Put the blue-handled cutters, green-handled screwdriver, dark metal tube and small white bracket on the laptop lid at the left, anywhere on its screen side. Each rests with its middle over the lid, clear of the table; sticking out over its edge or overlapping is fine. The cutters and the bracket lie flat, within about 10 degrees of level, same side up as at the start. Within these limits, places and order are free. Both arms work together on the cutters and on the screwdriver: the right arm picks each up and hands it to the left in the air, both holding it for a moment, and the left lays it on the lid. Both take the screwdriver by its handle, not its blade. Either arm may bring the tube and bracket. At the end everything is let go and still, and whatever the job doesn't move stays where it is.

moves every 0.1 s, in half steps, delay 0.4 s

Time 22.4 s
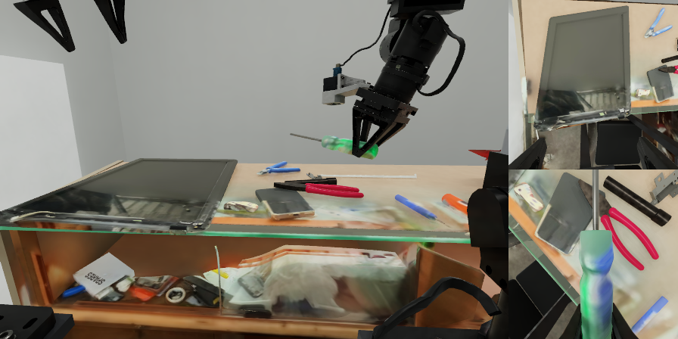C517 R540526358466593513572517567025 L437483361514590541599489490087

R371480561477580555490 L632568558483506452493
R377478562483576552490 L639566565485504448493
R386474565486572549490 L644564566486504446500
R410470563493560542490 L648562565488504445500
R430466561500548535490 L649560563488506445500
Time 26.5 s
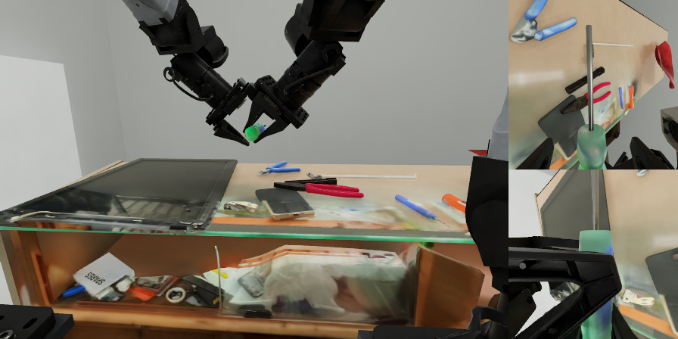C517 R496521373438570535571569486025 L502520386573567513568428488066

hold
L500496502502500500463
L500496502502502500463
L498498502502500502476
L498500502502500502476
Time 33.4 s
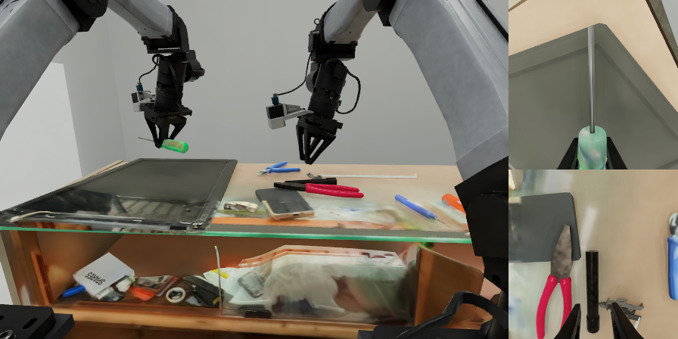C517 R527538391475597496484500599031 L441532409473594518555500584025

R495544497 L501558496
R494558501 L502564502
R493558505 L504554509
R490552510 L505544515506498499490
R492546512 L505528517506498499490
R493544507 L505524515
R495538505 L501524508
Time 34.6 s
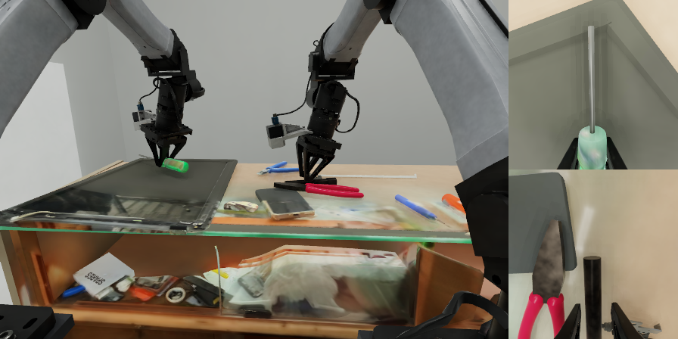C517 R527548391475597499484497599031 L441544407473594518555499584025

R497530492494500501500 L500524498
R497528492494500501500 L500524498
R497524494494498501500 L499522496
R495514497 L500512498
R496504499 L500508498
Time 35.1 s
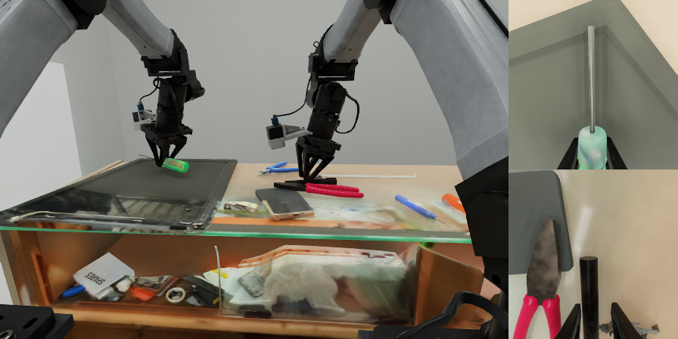C517 R527549391475597500485496599031 L441544408473594519555499584025

R496498501500498500469 L500508498498500500518
R496498501500500500469 L500508498498500500518
R496498503500500500483 L500508498498500500516
R496498503500500500483
R496498503500500500483
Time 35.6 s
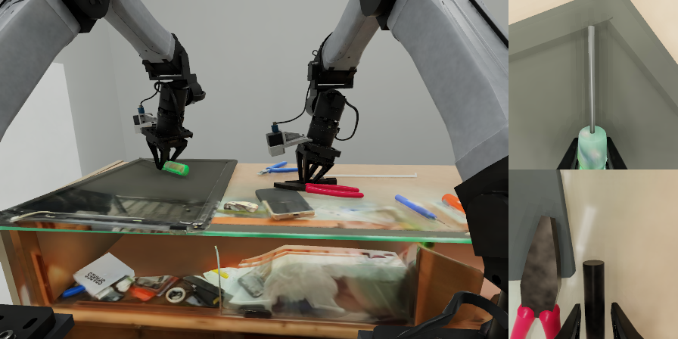C517 R527552390475597497485499599024 L441545408473594518554500584025

hold
R500480500 L501484496
R502462500 L501464496
R506422499 L503424493500502500500
R508388499 L505382491502506500500
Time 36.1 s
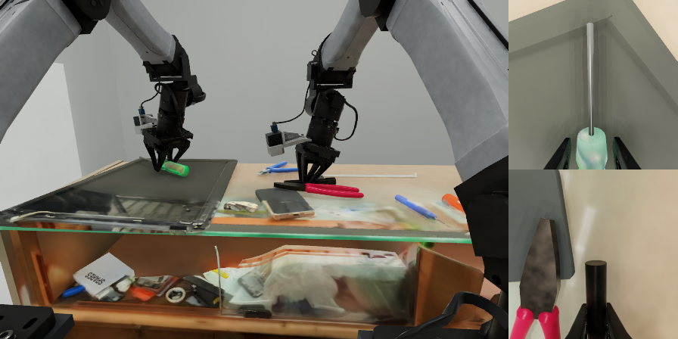C517 R526552390475597497484499599018 L441546408472594518554500584041

R483374485500508502490 L485360460506532501500
R456374469500516502490 L464350423508556501500
R409396443499530504490 L445344394513580502500
R371408437501540506490 L434340404520594500500
R354430434503550508490 L430354415522602500505
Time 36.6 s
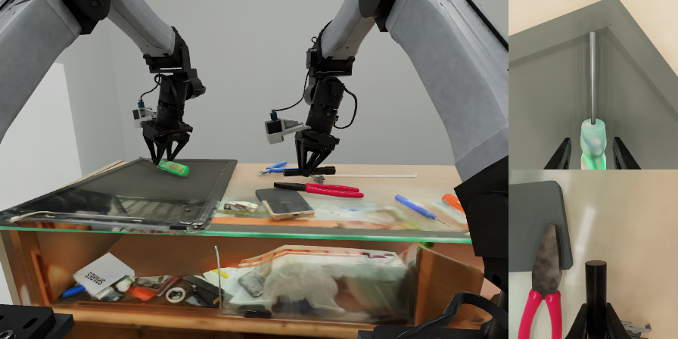C517 R526544392475597497485499599018 L441541407472595516555502583041

R352448447506558509490 L436370414521608502505
R359468460508562511490 L447384416519608503500
R361478470510566510490 L454390413517608503500
R361484474514568510490 L471410428515592503500
R360486478516568509490 L487430439511576504500
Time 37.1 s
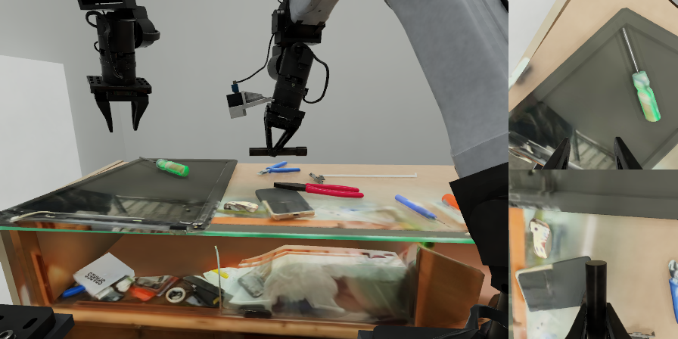C517 R504532380475597497499503600018 L429517384483595528585500552044

R367486483518566511490 L508456462509556503500
R377484491518564511490 L513468481508536501500
R409490504516556509490 L513468492512522500500
R435496513514546508490 L509468496512514500500
R464492527513534506490 L506468499514510500500
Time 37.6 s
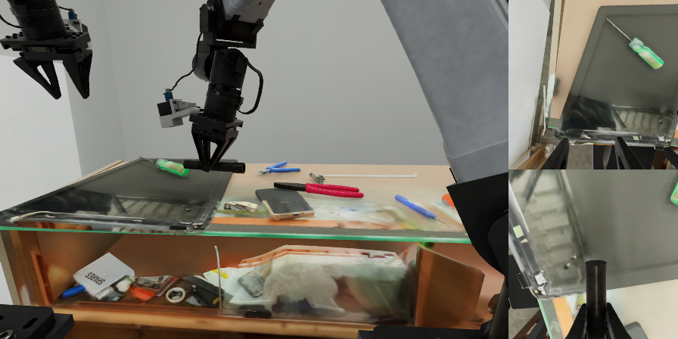C517 R473536367474597503528505596018 L418502369498593537600499507045

R484482537514524508490 L504466499514506500500
R493474540516516507490 L502470500512504500500
R492472538516512507490 L502478502508502501500
R494472536516508507490 L501488504
R494472534515506505490 L499494504
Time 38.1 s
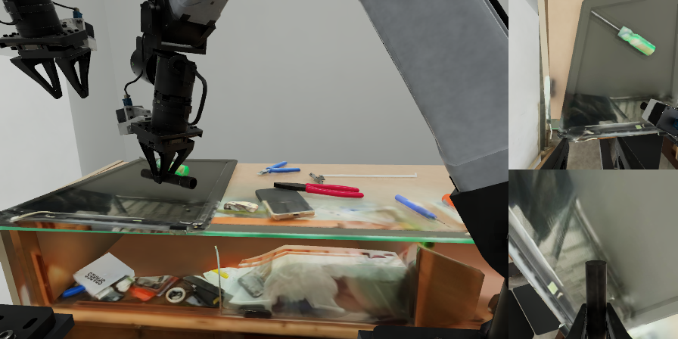C517 R457538360475596510549503587018 L419502367503593537600499495045

R495474529513504506490 L499494504
R496476523511504504490 L499496504
R500484512507502503490
R501486504
R500488500
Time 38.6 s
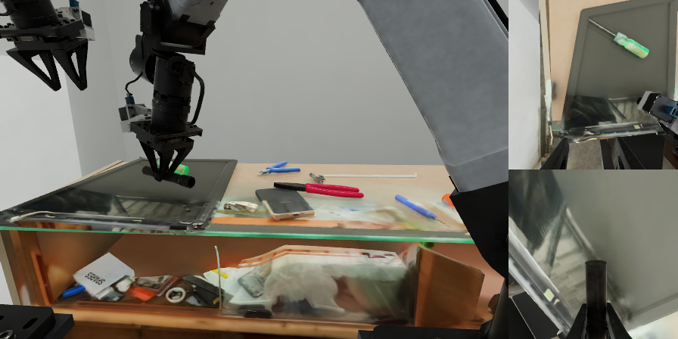C517 R457538362475596514553501585018 L420499367503591541600499493045

R500488498
R500488498
R500488498
R500490498
R500496498
hold
R500504498
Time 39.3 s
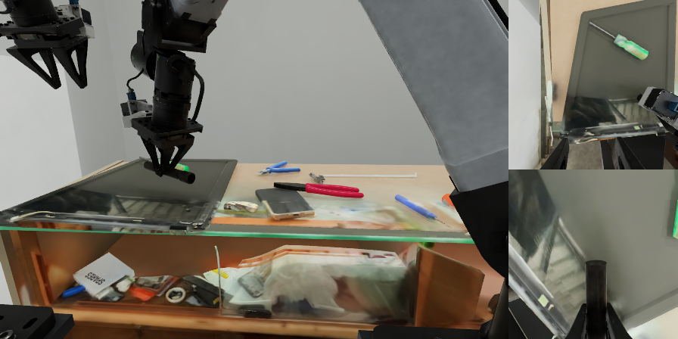C517 R456536365474595518554499584018 L419498367503591541600500493045

R502504498
R502504498
R502504498
R500504498
R502504498
R502504498
R500504498
R503522495
R507540495
R509560494
R511572494
R504562501
R499554504
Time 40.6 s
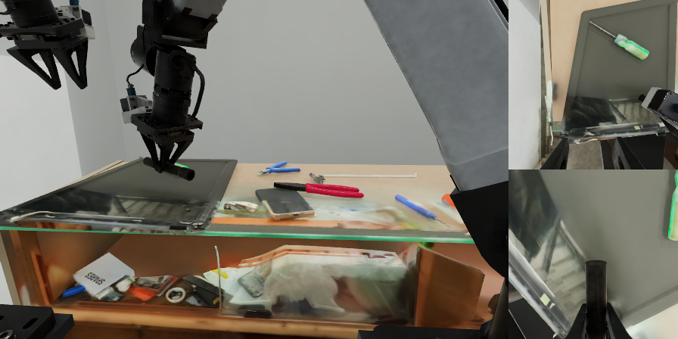C517 R456535365473595519554499584018 L419498367503591541600500493045

R495540507
R495538505
R498536500
R502536498
R505536495
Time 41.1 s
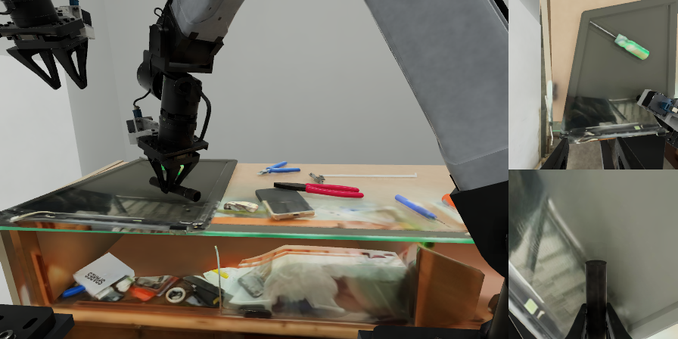C517 R458544363474595518554499584018 L419498367503591541600500494045

R505536493495498497490
R505536493495498497490
R505534495495498497490
R503526495495498497518
R502512498498498498518
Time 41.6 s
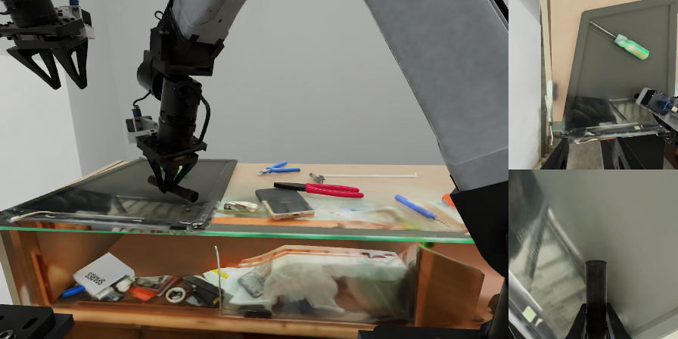C517 R457544364472594520554498584018 L419498367503591541600500494045

R500500500500500500516
hold
hold
hold
R501484496
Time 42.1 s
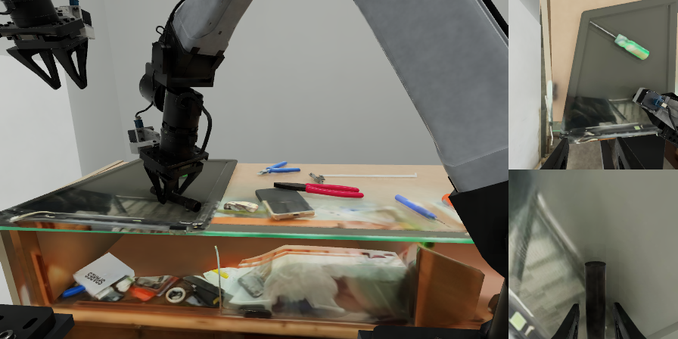C517 R458549364473594519554499584034 L419498367503591541600500494045

R503468495
R505430495
R508392499
R521382525506526499508
R541388548509550496508
R565420568510574490513
R580450575510588486509
R585468578511596484514
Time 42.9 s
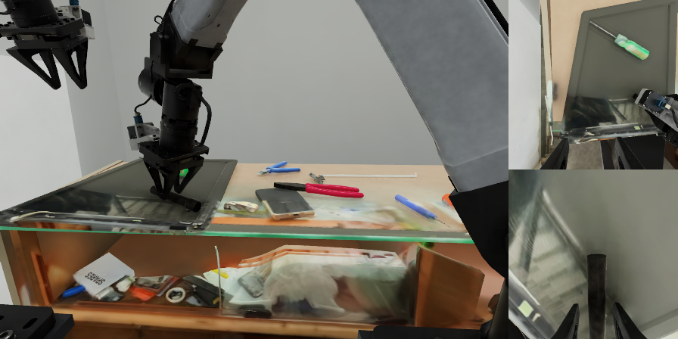C517 R459544363475595516554500584036 L419498367503591541600500494045

R585482580513598483510
R587500580515598483514
R591504579518598485509
R593504579524598488506
R594500581531598490500
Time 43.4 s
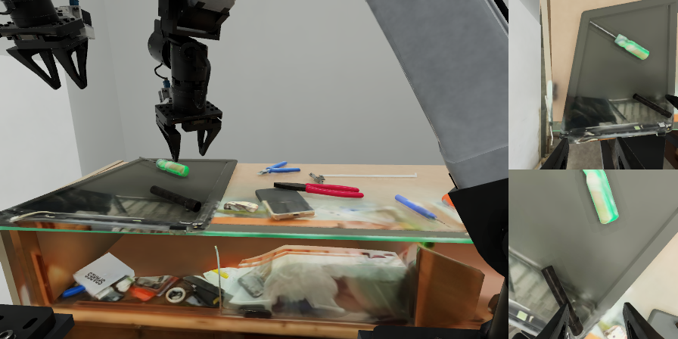C517 R467531376487594531583493555056 L419498367503591541600500494045

R594502581537596491500
R594502581541594493500
R594504581545594492500
R593506579550592493500
R591504575552588493500
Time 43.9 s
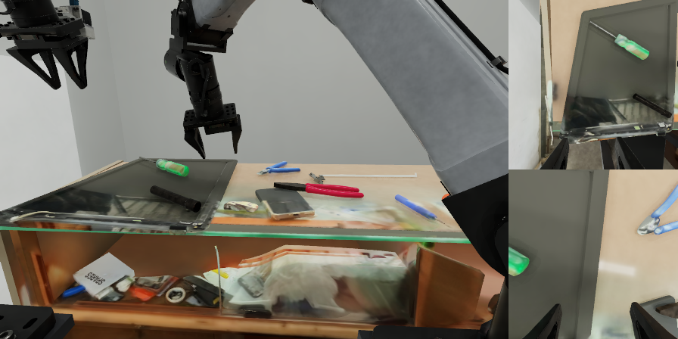C517 R481534391513591540599486501067 L419498367503591541600500494045

R589504568549582491500
R575496554543568490500
R562490540535554490500
R546484516523536490500
R531480505514522489500
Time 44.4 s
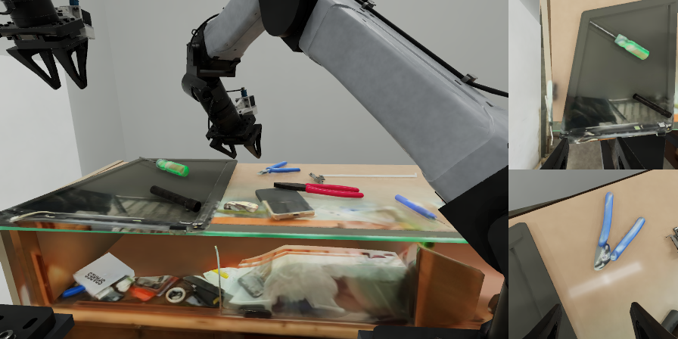C517 R495539406537580547585491448067 L419498367503591541600500494045

R526482497508514488500
R522484500508510488500
R518486501506508489500
R518490499506506489500
R516492499505504491500
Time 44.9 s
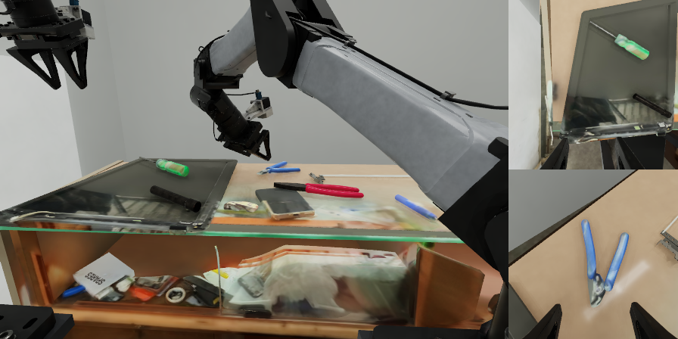C517 R501540413549574547570500428067 L419498367503591541600500494045

R512494500503502493500
R508496499
R504494499
R502496500
R498492502
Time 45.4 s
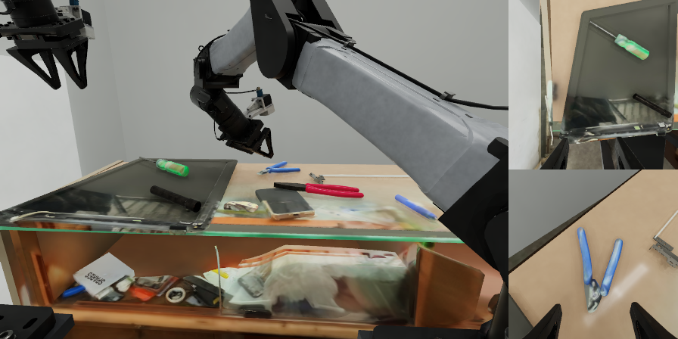C517 R503539413553570547567499426067 L419498367503591541600500494045

R497488505
R496488503
R498488502
R498490502
R498490500
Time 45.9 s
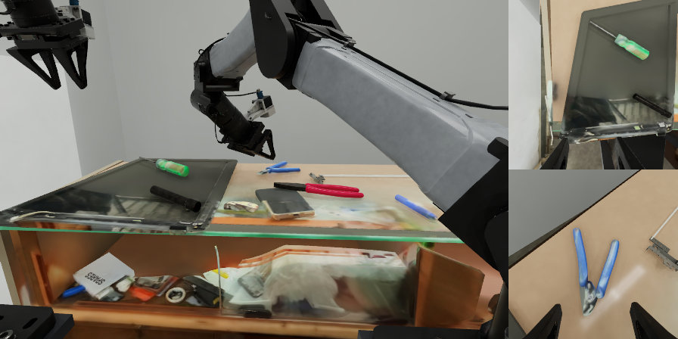C517 R504540412554570547567498426067 L419498367503591541600500494045

R498490500
R498490500
R498492500
R498494500
hold
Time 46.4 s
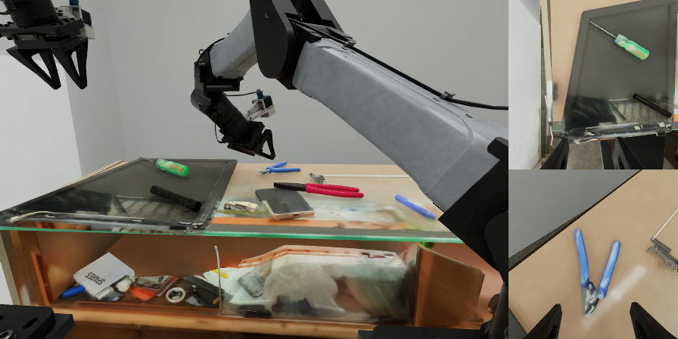C517 R504540413554569547567498426067 L419498367503591541600500494045

hold
hold
R505518503
R512534508
R516556511498502500500
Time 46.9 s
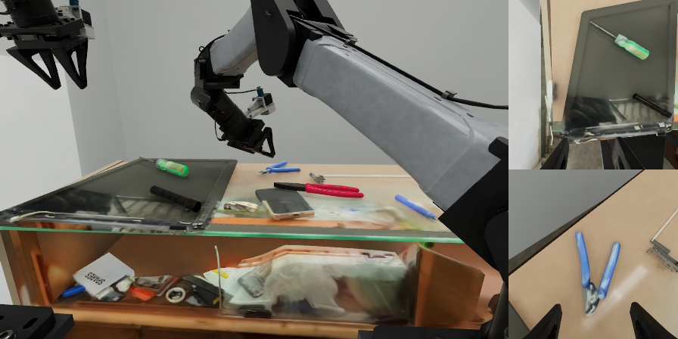C517 R504538413554569548567500426067 L419498367503591541600500494045

R517566515
R509566517
R506574509
R501570504
R500568500493498497500
R500560498493498497500
R499558496491498497500
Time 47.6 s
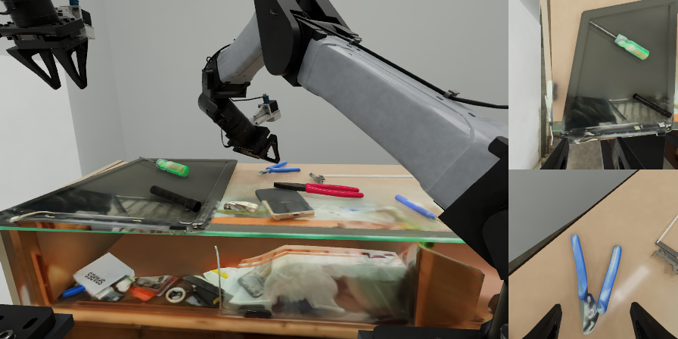C517 R507543415554569548565502424067 L419498367503591541600500494045

R501560494491498495500
R503558493491498495500
R503558491489498496466
R503556491489498496466
R503550493491498495481
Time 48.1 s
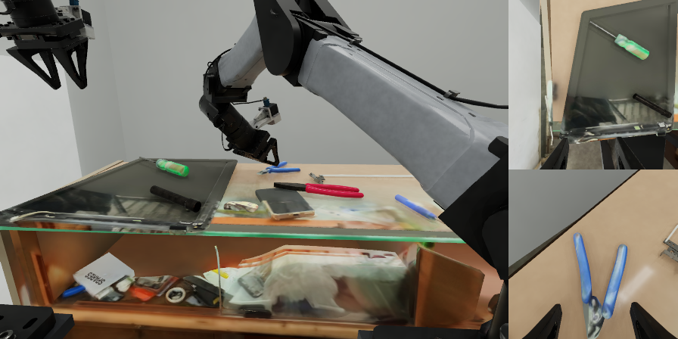C517 R507544416553568550566504425067 L419498367503591541600500494045

R503536493493498497500
R502516498
hold
R500500500500500500466
R500500500500500500466
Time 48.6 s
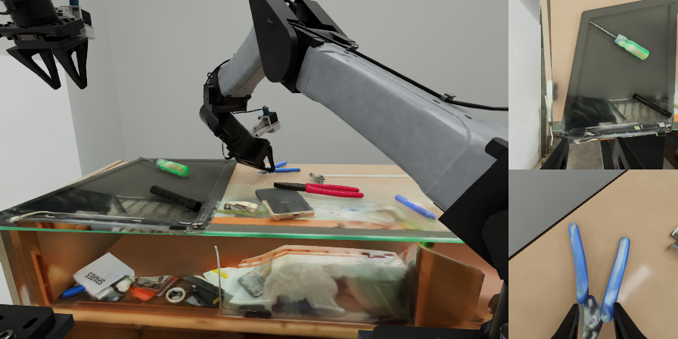C517 R507550415554569548566500425034 L419498367503591541600500494045

R500500498498500500476
R500500498498500500477
R500500498498500500477
R497482496
R495462493
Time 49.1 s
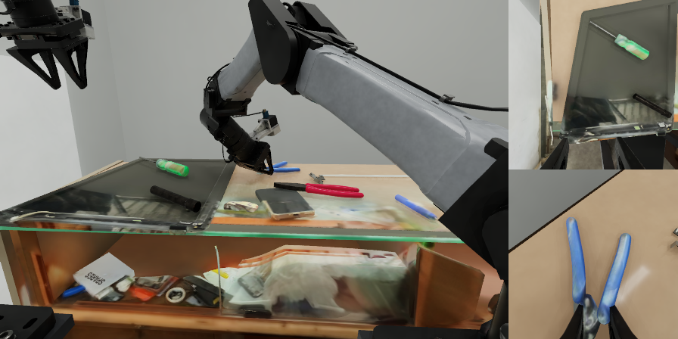C517 R507551415554569548567500425024 L419498367503591541600500494045

R491422485
R486384480
R484366466500480498490
R483356452498458498490
R481368440494432499490
R470376457497416505490
R462398470499408504490
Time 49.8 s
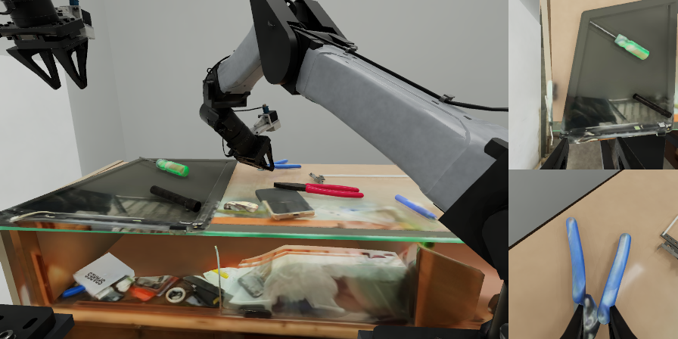C517 R507547413554571544567495426024 L419498367503591541600500494045

R459416473498402502490
R458430471502398500490 L515504503497494494505
R460430467506396499490 L532508509492488489505
R460428468516396497490 L568516518482472479511
R462426470524396498490 L598522525474460470508
